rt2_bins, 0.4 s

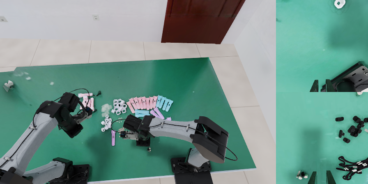R 135 -68 47, 4 6 -100, 99 -12 3, 15. L 171 255 145, -1 0 -100, -71 -70 1, 12. Camera -85 -31 900, 52 -3 -85, -7 -100 0

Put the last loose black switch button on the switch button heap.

0 113 116 126 128 128 134 213 128 128 128 128 128 128 223
